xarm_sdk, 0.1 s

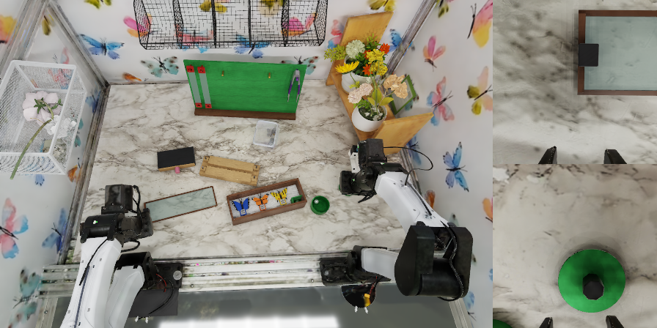R 250 -320 53, 26 -3 -97, -10 -100 0, 38. L 132 324 66, 25 6 -97, 24 -97 0, 33. Camera -91 16 901, 45 -1 -89, -3 -100 0
right.set_servo_cartesian([250.1, -320.3, 53.4, 179.9, -15.0, -5.4])
right.set_gripper_position(339)
left.set_servo_cartesian([132.2, 323.8, 66.4, -179.9, -15.0, 13.6])
left.set_gripper_position(300)

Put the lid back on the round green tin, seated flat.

right.set_servo_cartesian([264.4, -330.6, 68.3, 179.9, -19.9, -6.3])
right.set_gripper_position(342)
left.set_servo_cartesian([132.3, 324.0, 66.4, -179.8, -14.9, 13.7])
left.set_gripper_position(306)
